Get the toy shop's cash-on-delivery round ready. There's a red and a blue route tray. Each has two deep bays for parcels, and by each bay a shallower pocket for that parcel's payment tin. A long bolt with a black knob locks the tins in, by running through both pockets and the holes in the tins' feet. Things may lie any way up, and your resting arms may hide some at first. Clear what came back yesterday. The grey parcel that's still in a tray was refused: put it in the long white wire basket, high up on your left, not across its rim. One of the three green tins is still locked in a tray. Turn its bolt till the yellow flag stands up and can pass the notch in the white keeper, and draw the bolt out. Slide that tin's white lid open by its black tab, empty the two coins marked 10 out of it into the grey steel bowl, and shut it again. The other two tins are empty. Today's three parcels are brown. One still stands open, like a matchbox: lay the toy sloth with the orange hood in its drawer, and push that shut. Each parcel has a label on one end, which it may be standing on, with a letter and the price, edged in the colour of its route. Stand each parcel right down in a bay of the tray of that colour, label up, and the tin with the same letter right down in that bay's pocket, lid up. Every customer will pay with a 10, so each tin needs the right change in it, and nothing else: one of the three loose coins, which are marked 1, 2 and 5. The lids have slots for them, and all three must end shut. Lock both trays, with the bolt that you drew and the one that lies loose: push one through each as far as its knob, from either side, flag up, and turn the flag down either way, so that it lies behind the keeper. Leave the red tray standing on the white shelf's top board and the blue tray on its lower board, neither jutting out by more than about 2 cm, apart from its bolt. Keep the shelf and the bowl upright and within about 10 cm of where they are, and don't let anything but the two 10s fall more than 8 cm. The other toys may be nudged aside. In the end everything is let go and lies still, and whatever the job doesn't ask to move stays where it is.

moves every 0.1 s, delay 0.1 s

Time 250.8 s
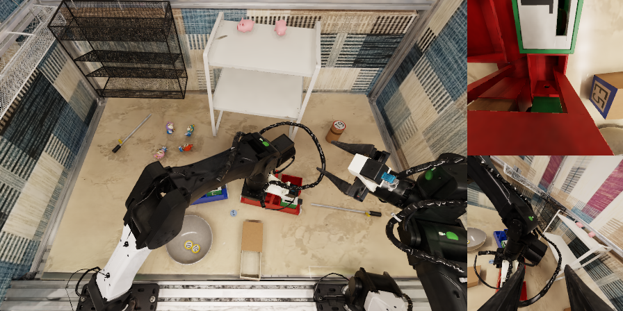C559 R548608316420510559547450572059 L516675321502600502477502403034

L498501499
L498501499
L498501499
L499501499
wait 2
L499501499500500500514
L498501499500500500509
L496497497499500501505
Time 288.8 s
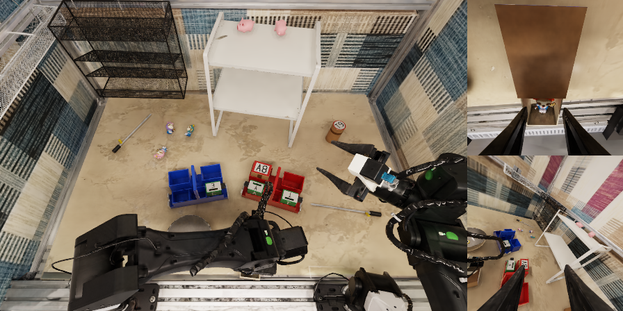C559 R548608316420510559547450572059 L512677272501600500600499492047

L496496500500500502500
L494489499500500503500
L494479499
L496469500
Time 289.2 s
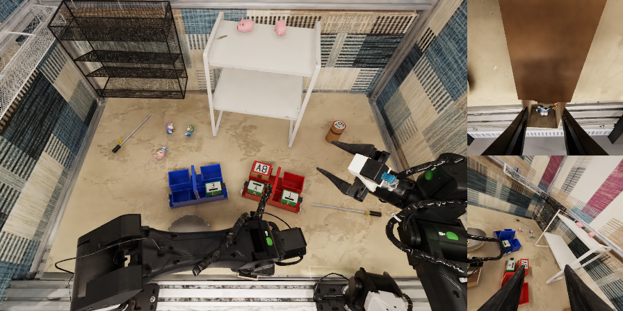C559 R548608316420510559547450572059 L510677272497600499600503492047

L502466501500499499500
L506467501501499496500
L504474501501500496500
L503478501501500496500
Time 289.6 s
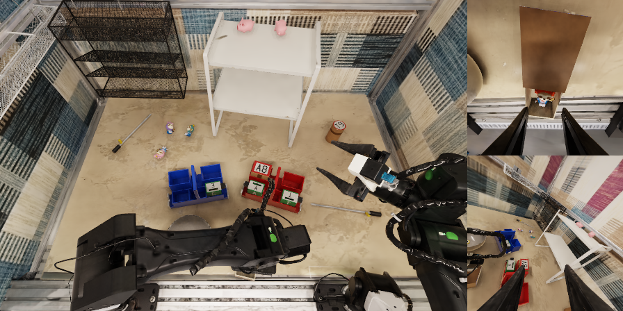C559 R548608316420510559547450572059 L511673272496600499600504492047

L503480501501500496500
L505480501501500495500
L506480501501499494500
L506480501501499494500
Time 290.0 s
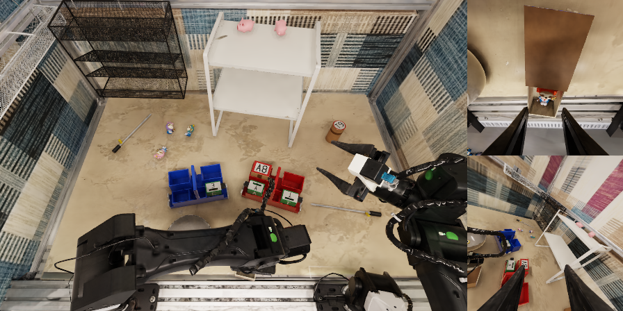C559 R548608316420510559547450572059 L510672272495600499600505492047

L505483501501500495500
L504489501501500497500
L501497500
hold
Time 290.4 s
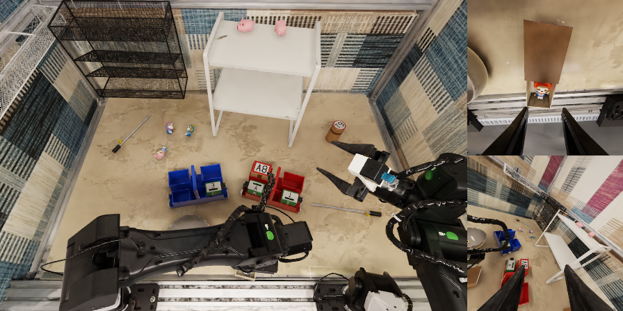C559 R548608316420510559547450572059 L512667272500600500600500492047

L499502499
L500502499
L500502499
L500502500
L500502501
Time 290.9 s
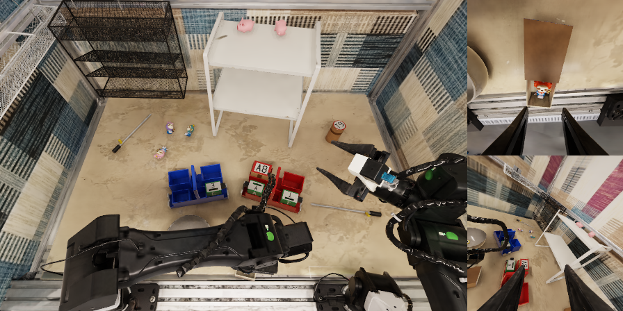C559 R548608316420510559547450572059 L512667272500600500600500492047

L500502501
L500502501
L500502500
L500502500
R499504504492502503500 L500502502503505504500
R498508508484505506500 L501503505507511507500
R493513512471508510500 L510504505513522511500
R489516516461509513500 L516506504517531515500
R484520517455511513500 L520507501520538518500
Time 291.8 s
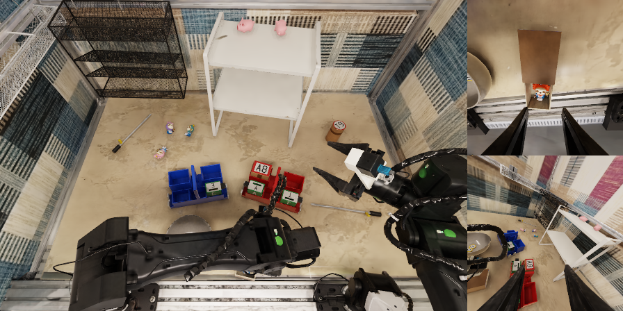C559 R545611317420516558552469579059 L516667273495599511597507477047

R482524516451513513500 L519507500522541519500
R479529511450515510500 L513506499523541519500
R479533508450517508500 L509505499524541519500
R479534503452519504500 L505505498525541519500
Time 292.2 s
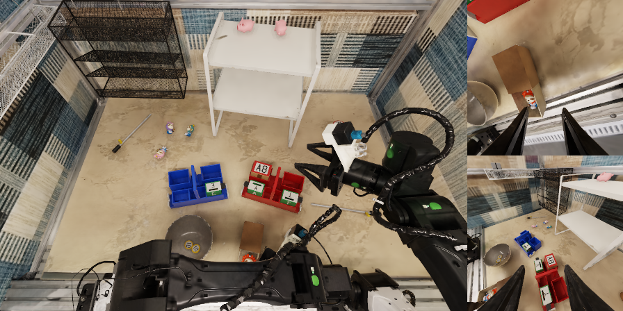C559 R537619321422533553558510581059 L523669269490595531581526448047

R479537500452521501500 L504504497525541517500
R479541495453523496500 L498505494525541517500
R480543492455525493500 L492508493526540517500
R483546486458528489500 L485506491525540516460
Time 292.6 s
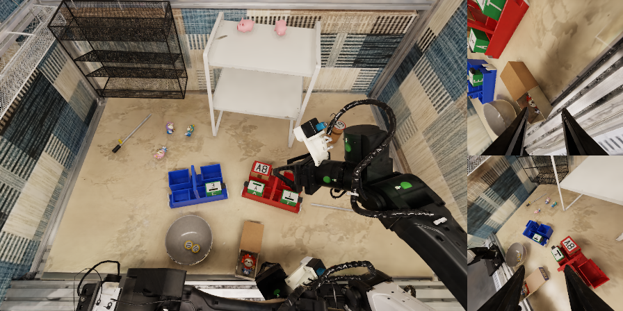C559 R526632318430560539570546554059 L522673264493582557542554427047

R486548482461531485500 L482499490525540513460
R489550477466534480525 L477493489522537511476
R492551475471536476525 L476489489520535508500
R496551472479537473513 L479491492515526506500
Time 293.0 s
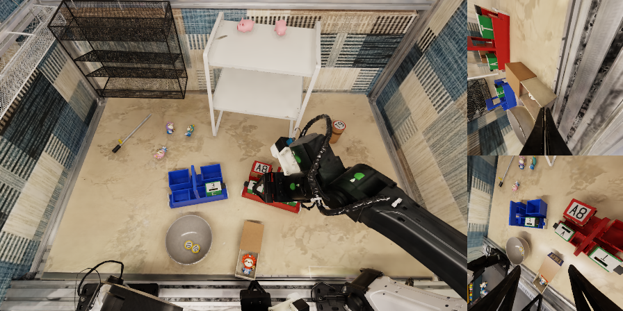C559 R519646310449582526586547522077 L512676259503570571506571430000

R499551471486538470500 L481494496511518504500
R501548469496535469500 L493494500507510501500
R501544470503531470500 L498494503505505499500
R502533476506520476500 L502493503503503498500
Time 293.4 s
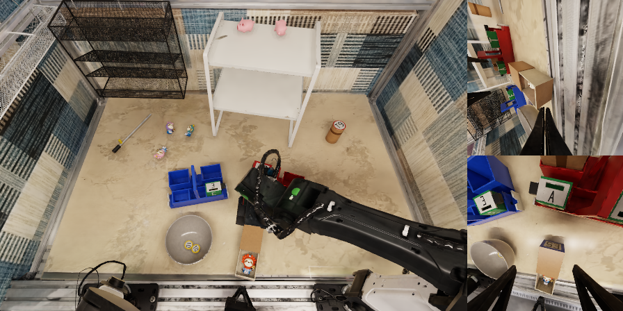C559 R514664296482597519598520491084 L506676257512564575488576437000

R501523483506512482500 L502493503503502498500
R504509495505508490500 L501494503503501498500
R505501503505505494500 L500494504503501498500
R507498505504504495500 L500495503
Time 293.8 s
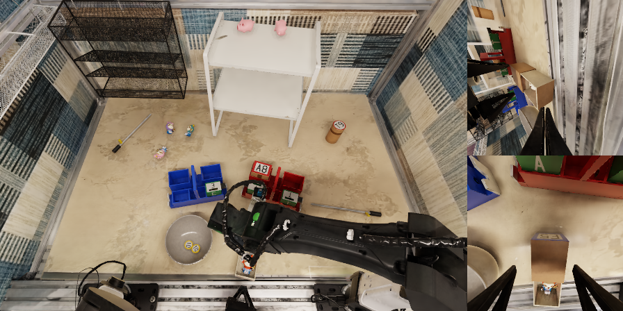C559 R511672289499598522598505482084 L506676257514563576488577438000

R506498504503502495500 L500496502
R506498503503501495500 L501498501
R507500503503501495500
R507501502502500496500
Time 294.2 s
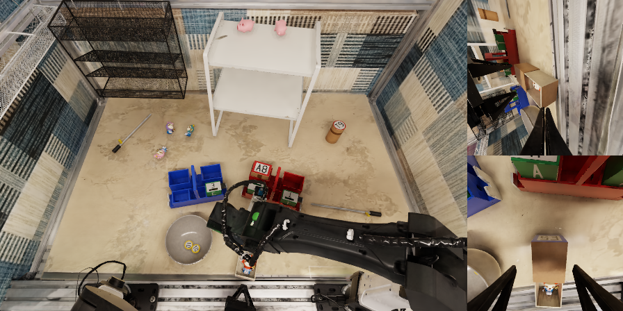C559 R512671290501597525598504479084 L506674258515562577488579439000

R505501501501500497500
R503500500
hold
hold
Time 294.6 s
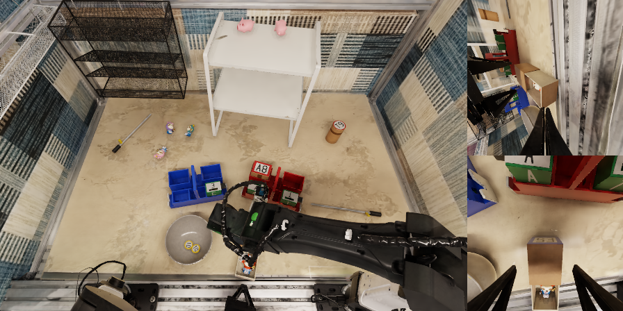C559 R513672291504597525598502479084 L506674258515562577488579439000

hold
hold
hold
R499500500
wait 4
R497502502
R496504503
R495510506500499501500
R495515508
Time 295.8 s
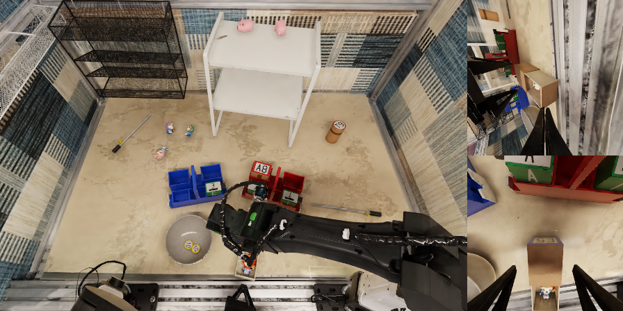C559 R512673291504597525598501479084 L506674258515562577488579439000

R497519508
R500521507
R504521506
R505516504
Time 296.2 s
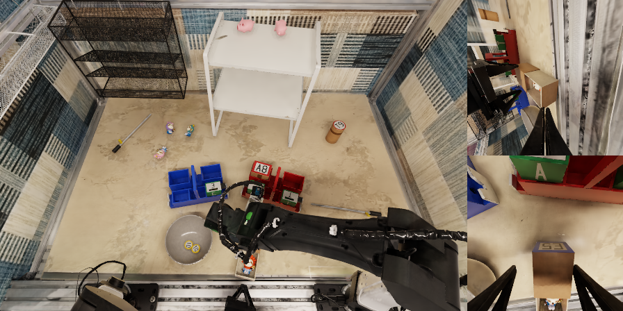C559 R511677293503596526598503479084 L506674258515562577488579439000

R505514503
R506513502
R507515501
R509516500
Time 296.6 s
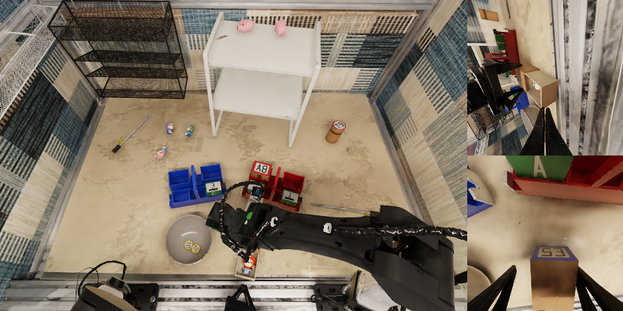C559 R511679294502596526598503479084 L506674258515562577488579439000

R509514500498500497500
R510513499498500497500
R509510499498500497500
R508508499
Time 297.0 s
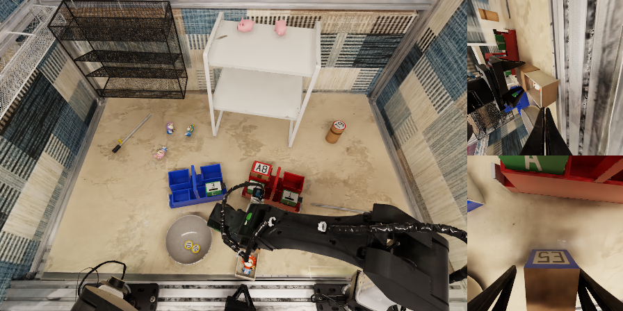C559 R512682294504597526598502479084 L506674258515562577488579439000

R508507499
R508507499
R508507499
R508507499
R506505499
R503503499
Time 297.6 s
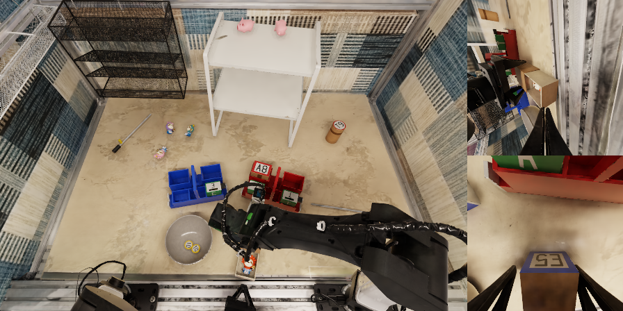C559 R513683294505597525598501479084 L506674258515562577488579439000

hold
hold
hold
R501501499499500500464 L502503500499501498500
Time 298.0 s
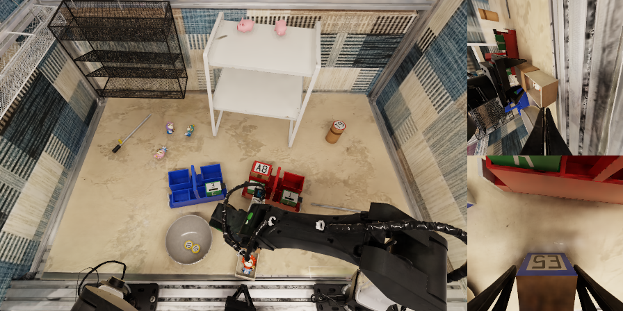C559 R513683294505597525598500479084 L506674258515562577488579439000

R500501499499500500464 L505506500498501497500
R500501499499500500482 L506514502498501496500
R499500499500500500492 L509519502498501496500
R500500499500500500492 L508521508499501497500
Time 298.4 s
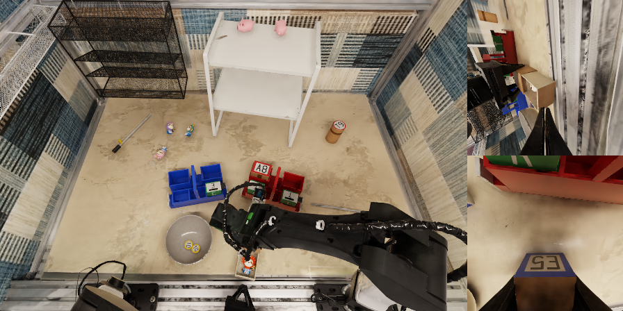C559 R514683294505597525598500479057 L507677258517562576489578439000

R499500499500500500492 L508521513500501499500
L508515519500501500500
L510508521501502501500
L511503523
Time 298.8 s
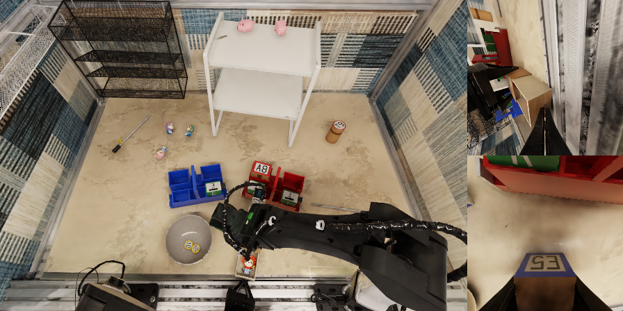C559 R514683294505597525598500479057 L507683263517563576488578438000

L512500523
L511498525
L512496526501501497500
L511494525501501496500
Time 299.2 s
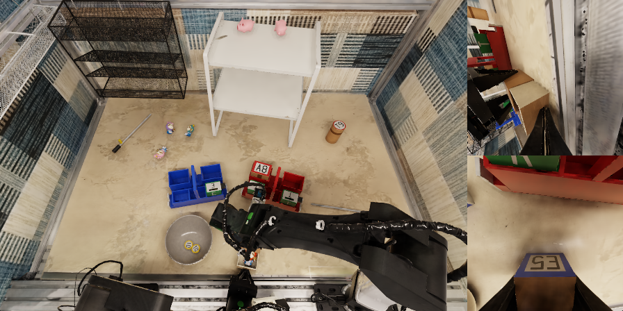C559 R514683294505597525598500479057 L508684269515563576485578439000

L511492522500501496500
L511491516500501496500
L510491513500500496500
L509491512501500496500
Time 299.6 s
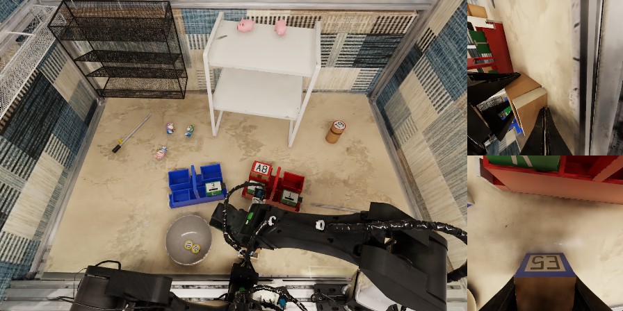C559 R514683294505597525598500479057 L509685275515563576484577439000

L509491511500500495500
L508491512500499495500
L508491512500499495500
L507491510500499495500
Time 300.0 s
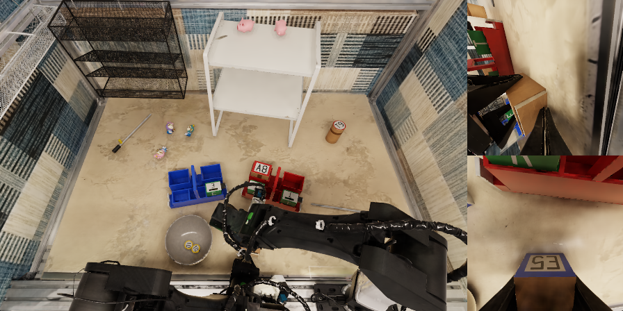C559 R514683294505597525598500479057 L509685278515563576484577439000

L506492509501499495500
L505492508501498495500
L505492508501498495500
L505491508501498495500
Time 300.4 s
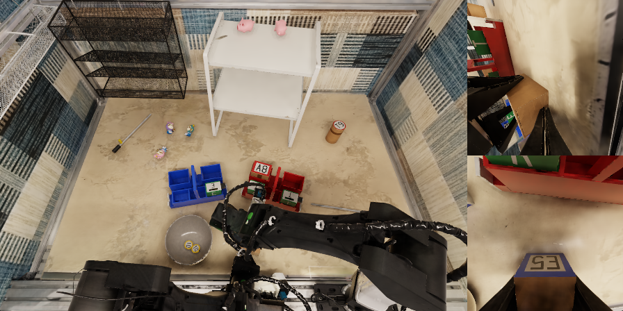C559 R514683294505597525598500479057 L510685279515564576483577439000

L505491507501498495500
L505491507501498495500
L505491507501498495500
L505491508501498495500
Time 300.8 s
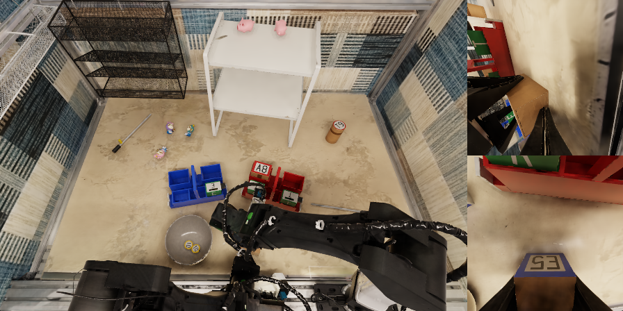C559 R514683294505597525598500479057 L510685279515564575483577438000

L505492507501498495500
L505492506501498495500
R500500497 L505493504502499496500
R499500496 L505493503502499497500
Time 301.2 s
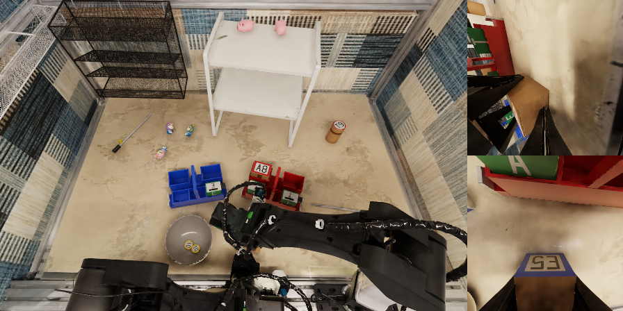C559 R514683295506596527598500478057 L510685280515565575485576437000

R499501496 L504493502502499497500
R499501496 L504493502502499497500
R499501496 L504494502502499497500
R500500497 L504494502502499498500
R500500497 L504495502502499498500
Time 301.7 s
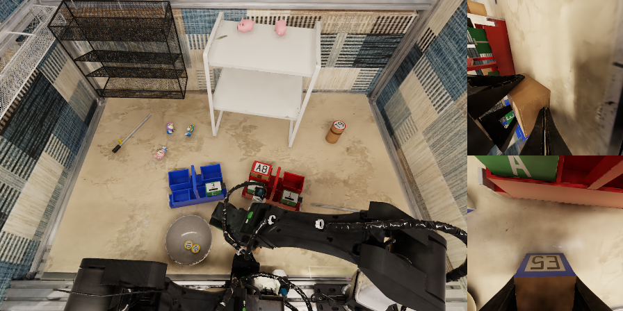C559 R514683295506596527598500478057 L510684280516565575486576437000

R500500497 L503496502502499498500
R500500497 L503496502
R500500497 L503496502
R500501497 L503496502
R500500497 L503496502
R500501497 L503496502
R500501497 L503496502
R499500497 L503496502
R500501497 L503497502
R499501497 L502497502
R499501497 L502497502
R499500497 L502497502
R499500497 L502497502
R499501497 L502497502
R499501497 L502497501
R499501497 L502497501
R499501497 L502498502
R499501497 L501498501
R499501497 L501498501
R499501497 L501498501
R499501496 L501498501
R499501496 L501499501
R499501496 L501499501
R499501497
R499501496
R499501496
R499501496
R499501496 L502499503
R499501496 L503499505501501500500
R499501496 L502499507
R499501496 L502499509
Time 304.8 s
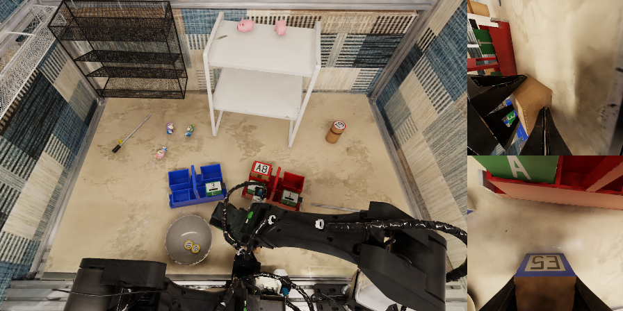C559 R514683296507596528598499479057 L511683281516564575487577438000

R499501496 L502499508
R498501495497499502490 L501499507
R497501493497499502490 L500500506
R497501493497499502490 L500500505
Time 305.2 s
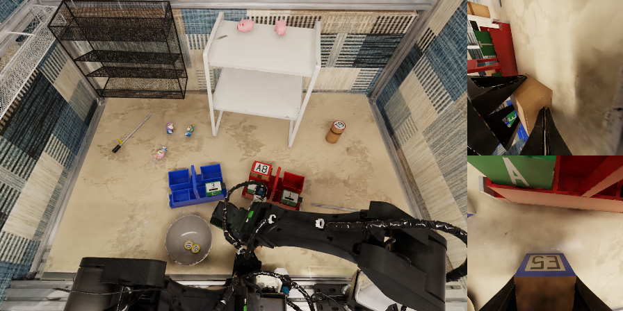C559 R515683296507596528598499478057 L511683281516564575486577438000

R496501493496499502490 L500500505
R496501493496499502490 L500500505
R496501492496499502490 L500500505
R496501492496499502490 L500500505
R496501492496499502490 L500500505
R496502492496499502490 L500500504
R496502492496499502490 L500500504
R496501492496499502490 L499500504
R496501492496499502490 L499500504
R496501492496499502490 L499500505
R496501492496499502490 L499500505
R496501492496499502490 L499500505501499499500
R496501492496499502490 L499500505
R496501492496499502490 L497500502501498498500
R496502492496499502490 L495500499502497498500
R497497492496497502490 L492498490502497499500
R498492492496496501490 L488495482503498500500
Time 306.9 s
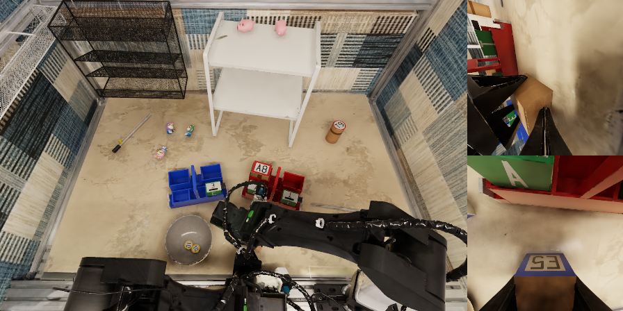C559 R515683297508596528598499478057 L512683281517563576489578438000

R490478501500488502490 L483487479500500502500
R483465512506482504490 L477481478497502504500
R463448534518473510490 L461477489490504505500
R447435554528467516490 L448479497486507507500
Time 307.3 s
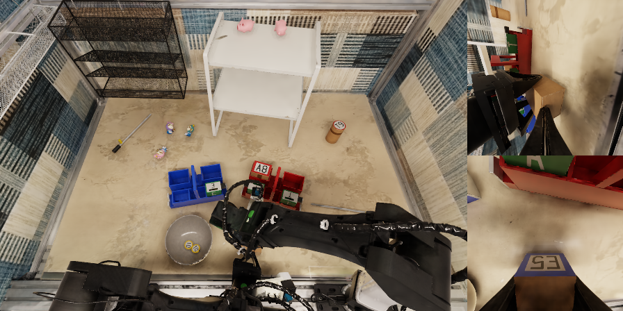C559 R512680294503597524599500489057 L512672278521555581498583444000

R443428567538465517490 L430487504480509510500
R442421576545466517490 L423497507476511513500
R451415580551471514490 L424504502471515513500
R458409581555475512490 L429507495468519512500
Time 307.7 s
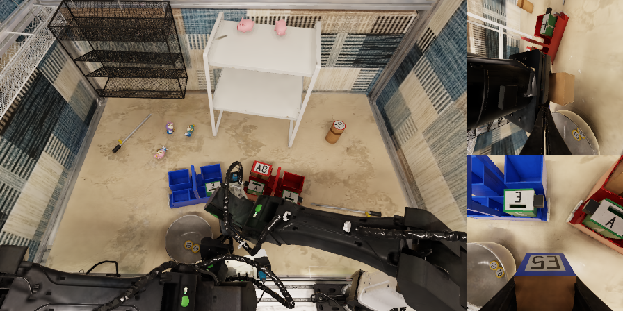C559 R497667305476588540595514528057 L494653287526557578511579439000

R469406576558479508490 L437504488466523509500
R477403572561484506490 L449502480463527504500
R490401569563491505490 L465496475459529497500
R499398565565497505490 L480483475457530488500
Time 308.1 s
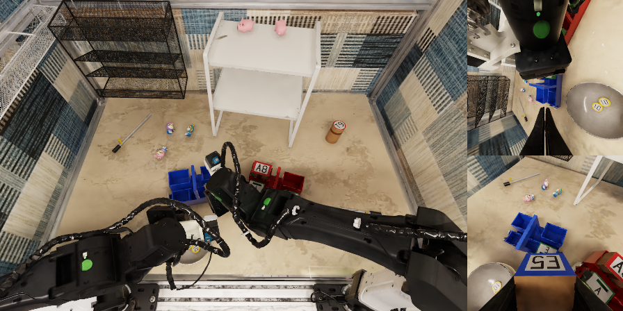C559 R486651322453562563579498561057 L467638299530567568520565427000

R511397559566503504490 L499471487454525477500
R520396553566508505490 L510462500451520469500
R529406545561512504490 L528461520450516464540
R535417537556516504490 L544458537451513459540
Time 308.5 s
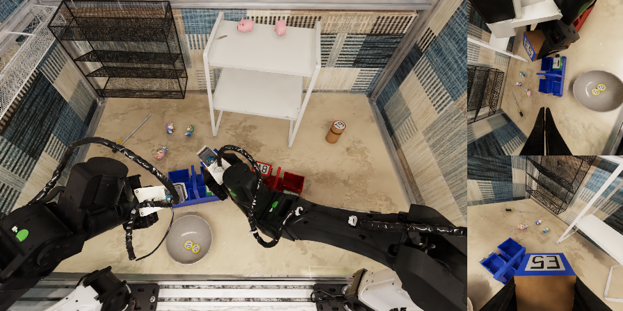C559 R487638333447527580571463559057 L458625307536577553529545415016

R533442530541516504490 L563466546454513458540
R530463524527515504490 L576478544458514459527
R526466519518514507490 L581494530463515464519
R523463516514513510490 L577495518468514468506
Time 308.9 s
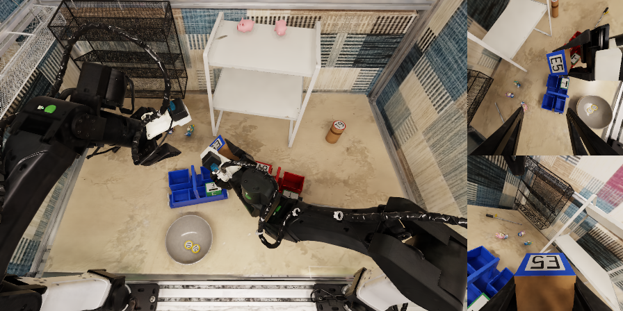C559 R490635337449509586569445547057 L469617335554578533540511409066

R521462515512512511490 L566497507474514473500
R521464515511512511490 L556503499478515478500
R520467514509512511490 L543508484480515482500
R520469514509512511490 L536507476482515484500
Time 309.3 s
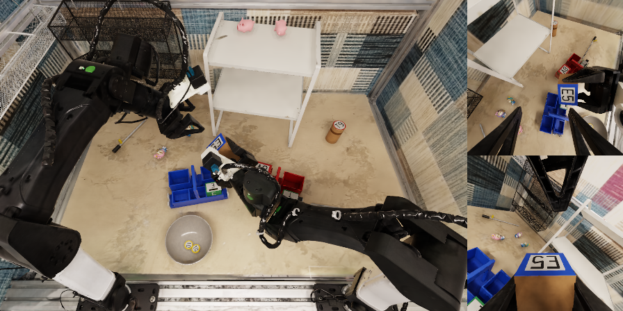C559 R491633338450505587570444544057 L478615346562574528540501409066

R518471513508511510490 L532507471483514485500
R514475509507508509490 L531507471483514485500
R509480505505505507490 L531508471483514486500
R504485502504503505490 L531507471484515486500
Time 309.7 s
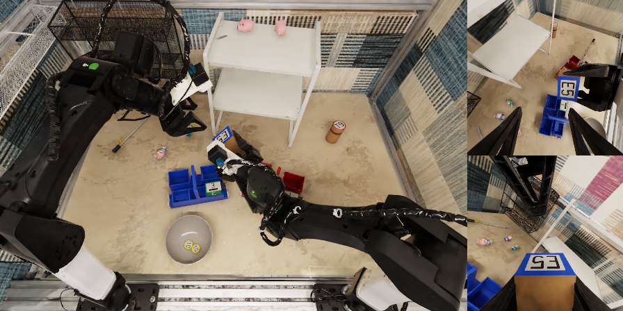C559 R495629341457499590576446536057 L479615346562573527540499408066

R501489500503501503490 L528506474485514486500
R499493500 L523500478488511486500
R498496499 L518494482492509487500
R497498499 L515491485495508488500
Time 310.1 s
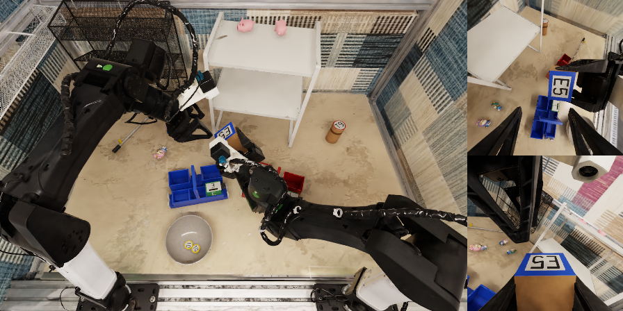C559 R496626341459495591579447532057 L483618342566574516535489407066

R497499499 L513492487496507489500
R498499500 L511493489497506491500
R498499500 L509493492498504493500
R498499500 L507492495499503494500
